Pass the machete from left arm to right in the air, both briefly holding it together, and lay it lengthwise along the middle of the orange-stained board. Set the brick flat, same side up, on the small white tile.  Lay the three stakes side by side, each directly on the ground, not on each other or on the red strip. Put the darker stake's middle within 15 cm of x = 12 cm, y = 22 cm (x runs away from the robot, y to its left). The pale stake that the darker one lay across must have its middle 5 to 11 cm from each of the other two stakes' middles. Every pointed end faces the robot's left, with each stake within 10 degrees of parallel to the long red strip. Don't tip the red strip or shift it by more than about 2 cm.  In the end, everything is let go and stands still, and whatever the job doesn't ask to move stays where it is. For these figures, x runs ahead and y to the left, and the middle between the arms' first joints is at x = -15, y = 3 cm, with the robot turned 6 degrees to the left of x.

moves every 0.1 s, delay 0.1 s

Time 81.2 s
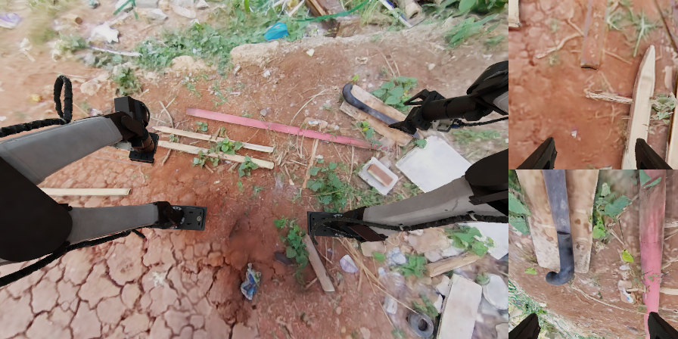C577 R633617329493589545456538419085 L390632296454589503504499600062

L433500476497508497500
L433499477497509497500
L432498479498509497500
L429498483499509497500
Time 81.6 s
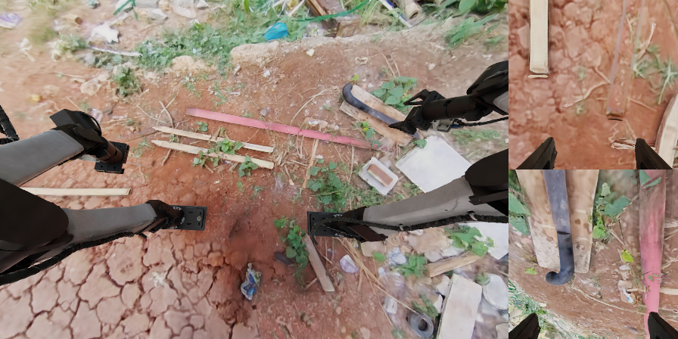C577 R633617329493589545456538419085 L369632287456590500502500600062

L429500484499508497500
L429501483499507497500
L430501483499507497500
L430501481499506497500
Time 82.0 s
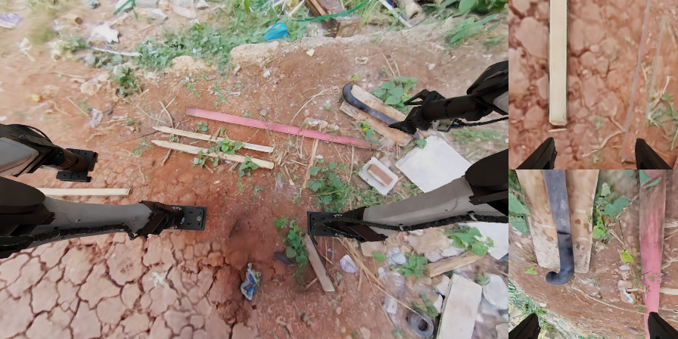C577 R633617329493589545456538419085 L341630279457591500501500600062

L430502479499505496500
L432504478499505495500
L435507477499504494500
L439513477499504493500
